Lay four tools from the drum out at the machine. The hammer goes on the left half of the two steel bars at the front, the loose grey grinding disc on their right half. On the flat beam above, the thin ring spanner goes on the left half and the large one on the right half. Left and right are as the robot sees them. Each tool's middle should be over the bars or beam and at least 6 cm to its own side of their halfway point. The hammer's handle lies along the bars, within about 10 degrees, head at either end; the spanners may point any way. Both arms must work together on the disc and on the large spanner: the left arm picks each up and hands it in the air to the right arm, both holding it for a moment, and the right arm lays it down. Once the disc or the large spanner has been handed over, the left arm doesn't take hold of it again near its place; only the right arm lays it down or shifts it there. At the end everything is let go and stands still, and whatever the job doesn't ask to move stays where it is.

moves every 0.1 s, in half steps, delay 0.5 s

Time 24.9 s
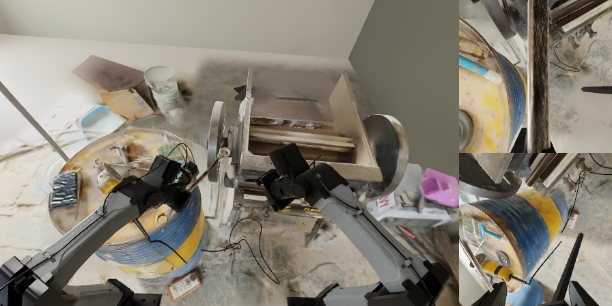C551 R530654336468587538553550431060 L474671337530587539577501437013

R479590532497502494495 L551432513518494484490
R481588530497504494495 L534424524520490482490
R483574524499504494487 L524420525520488482490
R488564521499504494489 L522420524518490482490
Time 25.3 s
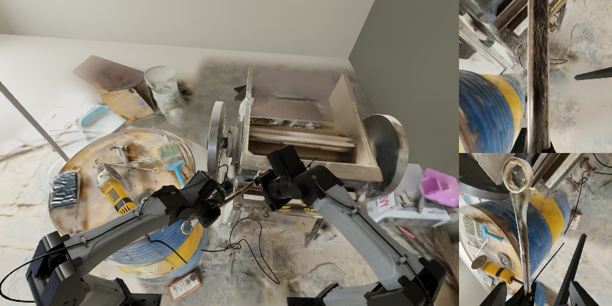C551 R528659339467586539552551432060 L497678328536588531560504420013

R493548513499502494473 L522422522518492482490
R497538510499502494477 L520424520518492482490
R500524504501502494467 L510438517514492485490
R500514504500502496477 L501452512509492489490
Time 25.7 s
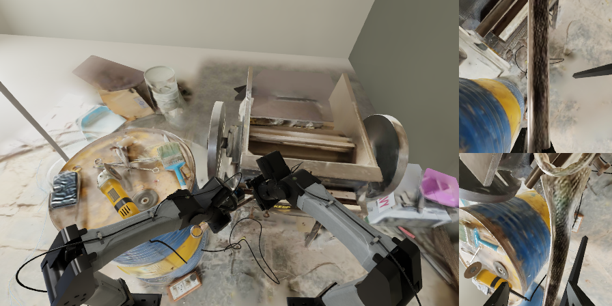C551 R523672345467587538553550431050 L501680327536588531559505419013

R502508504502502496489 L503452510509496489490
R502508504500500496490 L505450511509496489490
R502498504504500498490 L503460506507498491490
R501488506 L502468504507498493490
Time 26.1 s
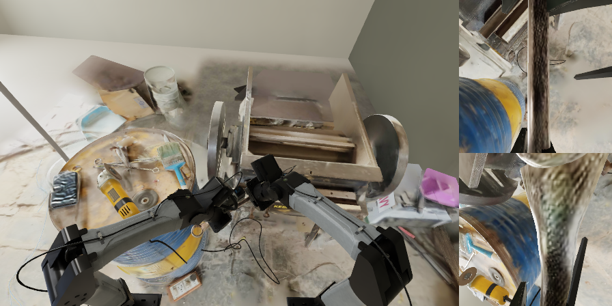C551 R522677346468587537553549431017 L501679328535588533560506420013

R499488506504500500490 L498476502504498496490
R497488506 L496484500502498498490
R497488506 L496484500
R497488506 L496484500
R497488506 L496484500
R497488506 L496484500
R497488506 L496484500
R497488506 L496484500
R497488506 L496484500
R497488506 L496484500
R497488506 L498484500
R499488506 L498484500
R499490506 L498486502
R501490506 L500486502
R501490506 L500486502
R501490506 L500486500
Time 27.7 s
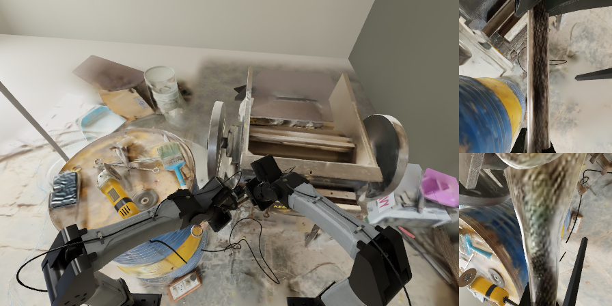C551 R522678346468587537553549430011 L500679328534588533561506421013

R501490506 L500486500
R501490506 L500486502
R501490506 L500486502
R501492506 L500488502
R501492506 L500488500
R502494504 L500488500
R502494504 L500488502
R502494504 L500490502
R502496504 L500490500
R502496504 L500490500
R502496504 L500490500
R502496504 L500490502
R502496504 L500490502
R502496504 L500490500
R502496502 L502490500
R502496502 L502490500
L500492500
L500490502
R498494502502500502490 L500494500
R496490502 L500496500
R494484503503500506490 L500498500500500500515
R491476505505500509490 L500500500500500500515
R490476503505500509490 L498488496500500498530
R488476501503500510490 L496474496502500496518
R494478503501502510490 L491454487502502496508
R498480504501502510490 L490438481505502494500
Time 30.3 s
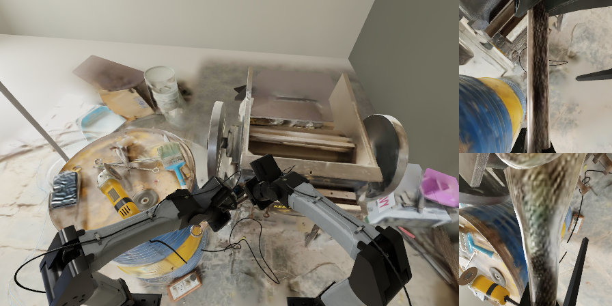C551 R521677347468587538553550431011 L500678329534587534562507422014

R523470512501508512490 L473426491505492494500
R550462519499514514490 L455420504504482496500
R593460532497522512490 L426440539502452496500
R621460536495528512490 L400460574502426498500
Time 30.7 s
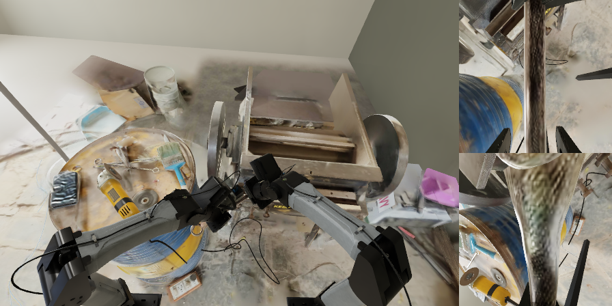C551 R521676348468586540553551432011 L498676327533588534562507422044

R635458534495530512490 L373490598498402502494
R638460530495530512490 L365504607496390504494
R634452526499528512490 L359502602498384500493
R630448525503528514490 L358500596500380498500
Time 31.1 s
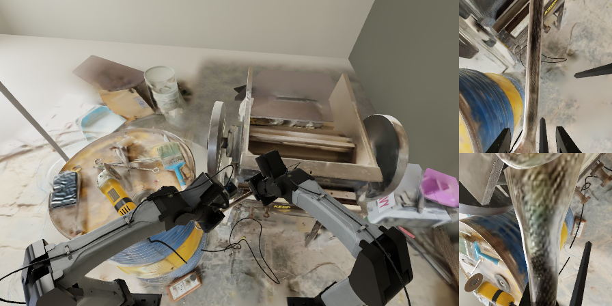C551 R528675351472587541549550428011 L493666324533588535564506424044

R628444523507526515490 L355498584503378494495
R628444523509526513490 L355492578507378493500
R626454529507522513490 L359496582509378493500
R627468539505522513490 L364500589509378493500
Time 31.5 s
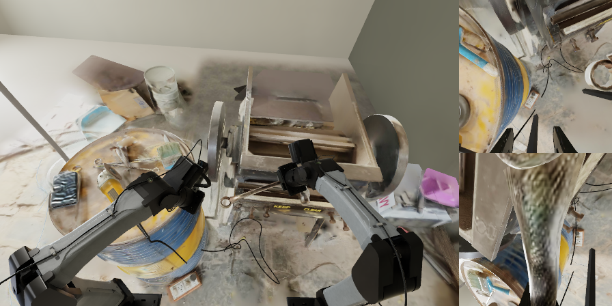C551 R558670360484589543530546416011 L470662339510589545595505468037

R625498551501518514490 L369516605511378493500
R623516557499516514490 L371530618513378493500
R621534560497514514490 L373554626513382495500
R618542562499512514490 L372574628514384497500
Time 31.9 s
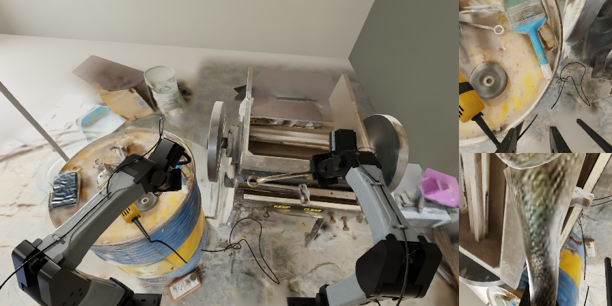C551 R585660364494586550513551415011 L447660351485588544596502529032

R613552560499510514490 L378596614514394499500
R607560555501508514490 L385608603514404499500
R578560546501504514490 L412608577512430501500
R552556537501502514490 L433606562510450503500
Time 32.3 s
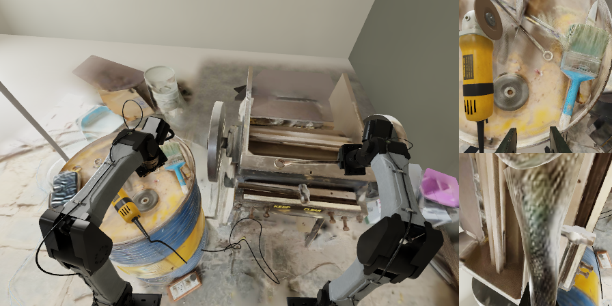C551 R611660374502586551500551414011 L427661369465588532561495579032

R515556528499498514490 L457600546506472503500
R492556519497496514490 L469596545504484504500
R485564509493498513490 L473588531497490506500
R486574503491498513490 L474584521493492505500
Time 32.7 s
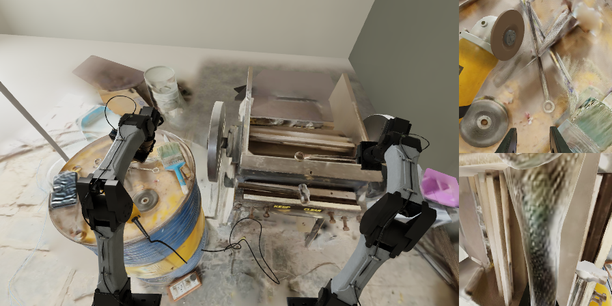C551 R631668382506587549493549413011 L412674386456588519521490597032

R487582493485500513490 L478562514493494505500
R486590482481500512490 L481542510495494506500
R484580480483500512490 L483530508497496506500
R482564484487500513490 L483530504497496506500
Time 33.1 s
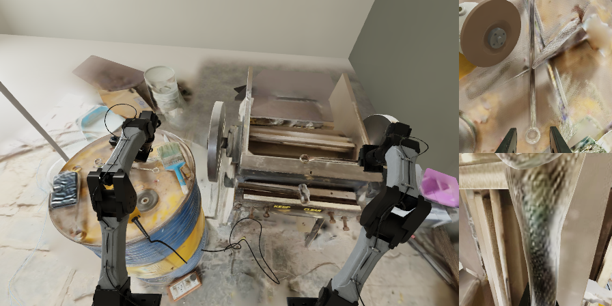C551 R638676385506589546492546412011 L406686394455588517507485599032

R479542488491498511490 L484534500495496506500
R477528490495498512490 L482534498493496505500
R477528490495498512490 L482534496493496505500
R477528490495498512490 L482534496493496505500
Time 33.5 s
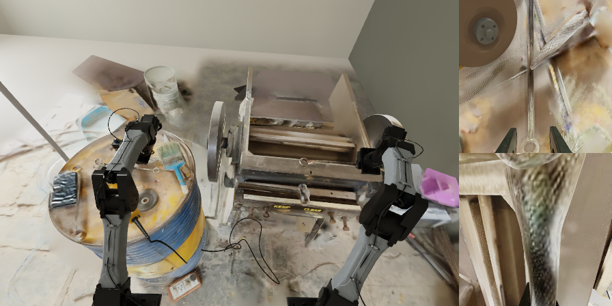C551 R639683385506590542491543410011 L406691396455588516506485599032

R477528490495498512490 L482534496493496505500
R477528490495498512490 L482534496493496505500
R481524490495498510490 L484534496493496505500
R485516492495496508490 L484534494491496505500
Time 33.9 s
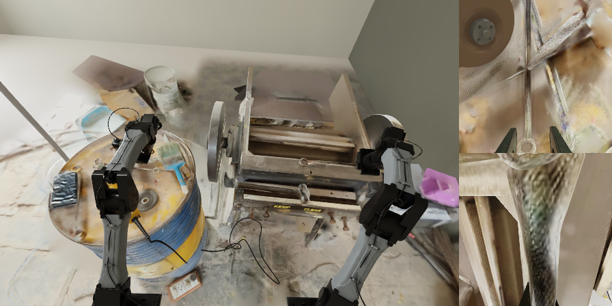C551 R639683385506590542491543410011 L406691397455587517506484599032

R487516493495496506490 L491534493491498505500
R489516493495498506490 L494528495494498503500
R489516493495498506490 L494524495494498503500
R487516493495498506490 L494522495494498503500
R487516493495498506490 L496522496494498503500
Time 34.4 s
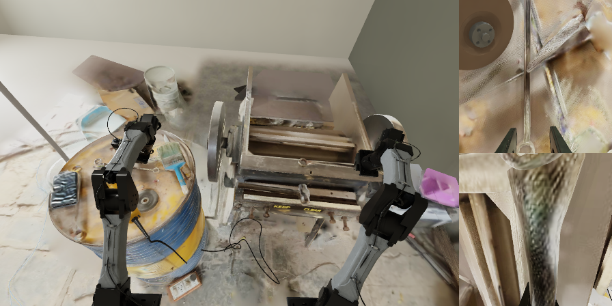C551 R638685385504591542490542410011 L404692397454587517506484599032

R487516493495498506490 L496520496
R489516493495498506490 L496518498
R487516493495498506490 L496516498
R487516493493498505490 L496516498
R489516493493498505490 L496514498
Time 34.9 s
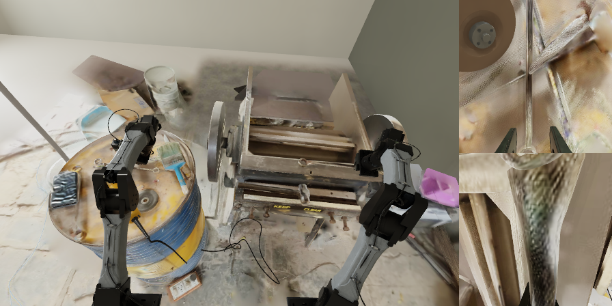C551 R638685385504591542490542410011 L404693397453587515505485599032

R489516493495498506490 L496512498
R488514495495498506490 L496514498
R489516493493498505490 L496512498
R489516493493498505490 L496514498
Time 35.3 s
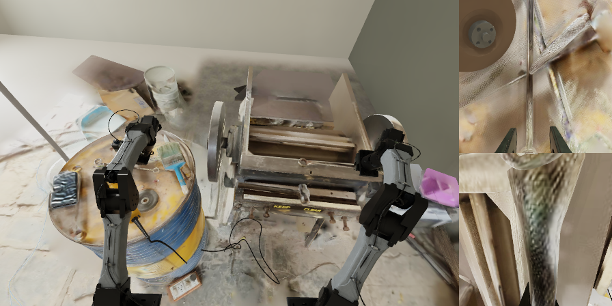C551 R638685385504590542490543410011 L404694397453587515505486599032

R489516493495498506490 L496512498
R488514495495498506490 L496512498
R489516493493498505490 L496512498
R489516493493498505490 L496514498
R489516493495498506490 L496512498
R492506495498498504514 L494522495496500502500
R498498496498500502500 L495530493494502499500
R498494496498500500519 L487548493492502501500
R498488498500502500509 L481554494492504501500
R501468494 L479562494492504501500
R499450490504500500500 L479568492490506501500
R500426480508500499500 L487562493490506501500
R503404474510500497500 L493558493490506501500
